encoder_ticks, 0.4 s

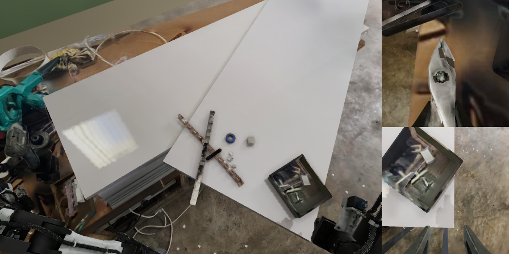R joints -6 79 99 -78 -2 -2, 307 -258 325, 53 -2 -85, -5 -100 -1, 42. L joints 101 128 89 -21 22 34, -36 761 33, 29 53 -80, 88 -48 -1, 26. Camera 97 52 970, 46 21 -86, 42 -91 0
1981,2948,3177,1160,2025,2020,42,3193,3508,3065,1813,2300,2432,26

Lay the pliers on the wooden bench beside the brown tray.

1981,2948,3177,1160,2025,2020,43,3184,3523,3041,1893,2318,2415,0
